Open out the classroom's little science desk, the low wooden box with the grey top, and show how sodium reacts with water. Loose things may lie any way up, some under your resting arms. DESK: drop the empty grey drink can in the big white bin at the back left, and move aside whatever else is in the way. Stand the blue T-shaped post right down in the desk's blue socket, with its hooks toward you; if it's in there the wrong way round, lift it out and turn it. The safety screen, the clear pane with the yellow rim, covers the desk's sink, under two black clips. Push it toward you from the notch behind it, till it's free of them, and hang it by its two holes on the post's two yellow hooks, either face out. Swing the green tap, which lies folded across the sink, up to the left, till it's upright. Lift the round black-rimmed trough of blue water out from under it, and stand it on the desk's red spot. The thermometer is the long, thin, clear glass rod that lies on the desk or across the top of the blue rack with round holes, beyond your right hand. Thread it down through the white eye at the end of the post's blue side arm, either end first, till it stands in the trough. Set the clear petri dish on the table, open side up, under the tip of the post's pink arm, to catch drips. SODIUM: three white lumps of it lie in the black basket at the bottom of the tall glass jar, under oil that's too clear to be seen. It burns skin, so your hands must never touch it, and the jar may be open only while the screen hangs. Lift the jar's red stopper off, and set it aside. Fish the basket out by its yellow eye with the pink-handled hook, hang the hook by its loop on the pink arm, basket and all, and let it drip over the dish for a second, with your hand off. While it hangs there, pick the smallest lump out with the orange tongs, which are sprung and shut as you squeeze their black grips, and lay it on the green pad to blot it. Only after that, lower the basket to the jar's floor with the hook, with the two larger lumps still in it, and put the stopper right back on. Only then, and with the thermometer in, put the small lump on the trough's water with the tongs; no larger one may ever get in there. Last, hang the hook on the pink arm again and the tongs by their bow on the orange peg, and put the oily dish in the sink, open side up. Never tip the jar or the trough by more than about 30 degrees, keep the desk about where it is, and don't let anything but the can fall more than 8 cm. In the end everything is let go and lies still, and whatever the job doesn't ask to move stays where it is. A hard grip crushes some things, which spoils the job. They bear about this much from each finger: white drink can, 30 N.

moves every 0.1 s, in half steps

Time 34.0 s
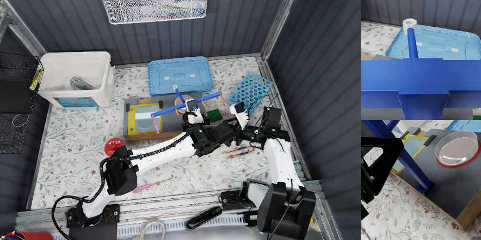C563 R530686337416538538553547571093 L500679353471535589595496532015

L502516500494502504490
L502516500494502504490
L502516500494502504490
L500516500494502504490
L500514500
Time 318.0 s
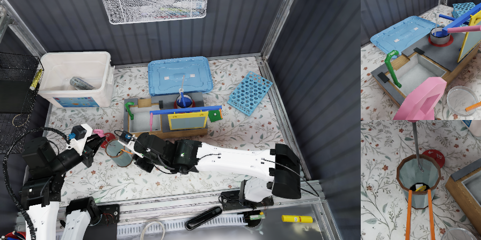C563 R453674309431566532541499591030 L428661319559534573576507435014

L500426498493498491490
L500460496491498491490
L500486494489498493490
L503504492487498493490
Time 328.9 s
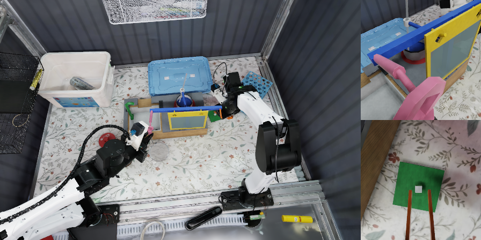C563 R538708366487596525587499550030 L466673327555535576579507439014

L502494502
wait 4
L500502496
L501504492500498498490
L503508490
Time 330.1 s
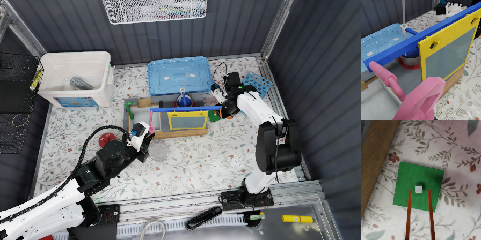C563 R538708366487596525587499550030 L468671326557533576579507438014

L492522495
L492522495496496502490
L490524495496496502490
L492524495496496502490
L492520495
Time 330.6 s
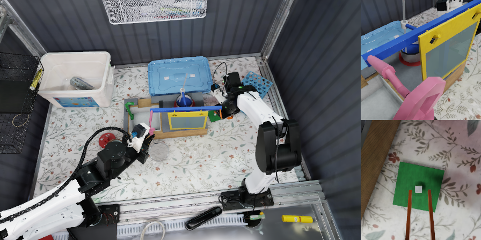C563 R538708366487596525587499550030 L467674326556534576579507439014

L494508498
L496500500
hold
hold
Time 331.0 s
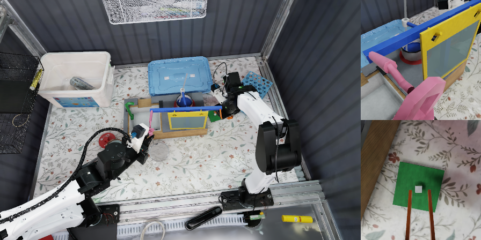C563 R538708366487596525587499550030 L467674325555534576579507440014

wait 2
L502500506500502500490
L505498512
L507500517502504500490
L506500521
L507498517
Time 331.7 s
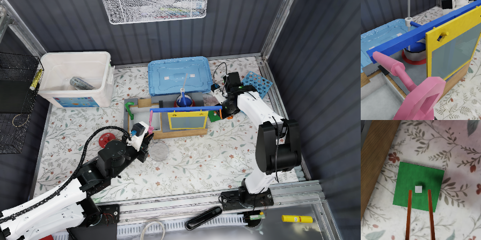C563 R538708366487596525587499550030 L466675328554534577580506441014

L507500515
L507502513502506502490
L505506516500504504490
L505506510
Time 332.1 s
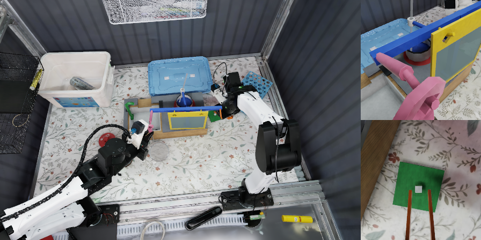C563 R538708366487596525587499550030 L466675330554535577581506441014

L507500507
L508494505
L508494505
L508494505
L508494505
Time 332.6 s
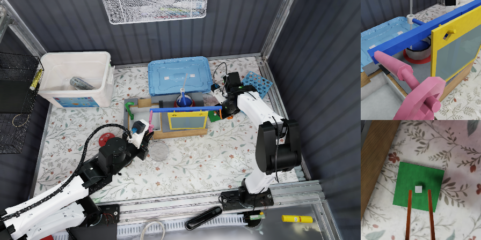C563 R538708366487596525587499550030 L466676330554536576580506440014

L506492504
L506488502
L504486502
L504490502
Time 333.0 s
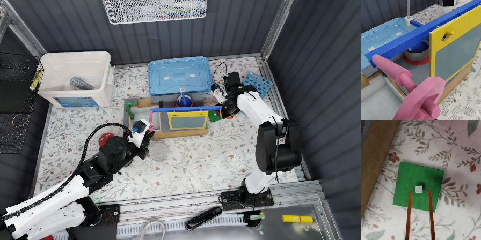C563 R538708366487596525587499550030 L467676330555535576579507439014

L502496502
hold
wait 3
L498504500
L498510500
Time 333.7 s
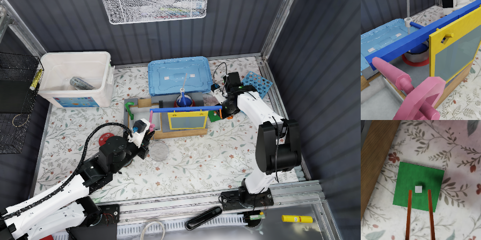C563 R538708366487596525587499550030 L467675330555535576579507439014

L498512500
L496514498
L496518498
L496520496
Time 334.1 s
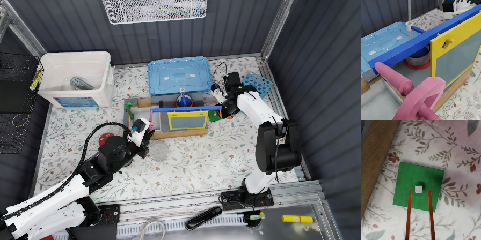C563 R538708366487596525587499550030 L467674331555533576579507440014

L496520496
L496522496
L496522496
L496518496
L498510498
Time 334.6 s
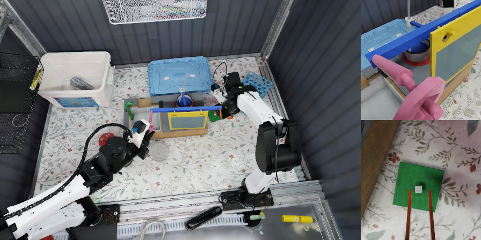C563 R538708366487596525587499550030 L467676330555534576579507439014

L500504498500500500523
L500504498500500500523
L500502500500500500519
hold
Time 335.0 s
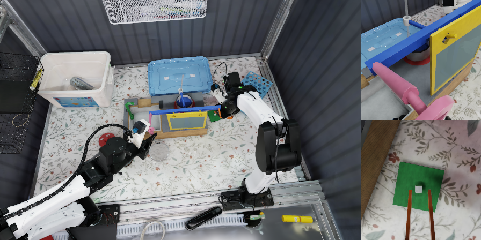C563 R538708366487596525587499550030 L467677330555534576579507439036

hold
hold
hold
hold
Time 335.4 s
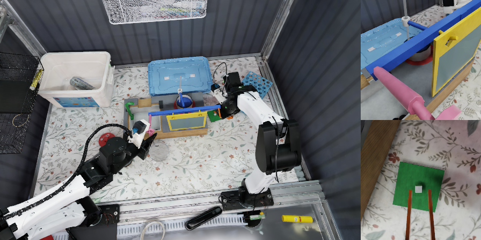C563 R538708366487596525587499550030 L467677330555534576579507439036

hold
hold
hold
hold
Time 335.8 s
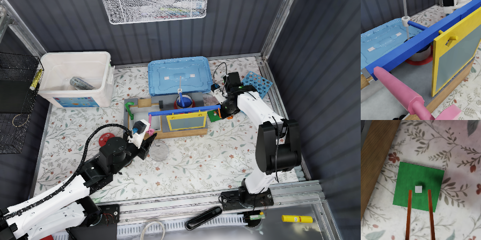C563 R538708366487596525587499550030 L467677330555534576579507439036

L499504488498498502514
L498510478496496504514
L483508463494496505508
L468508449491494507500
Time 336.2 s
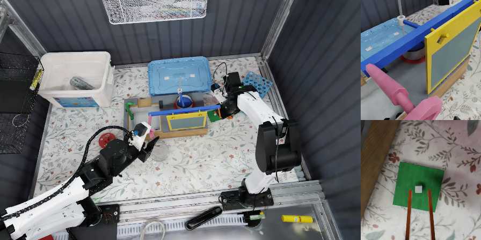C563 R538708366487596525587499550030 L467677328556535575578508438050

L453504438489496507500
L451506430487498509500
L443522441477502508500
L433536454469504510500
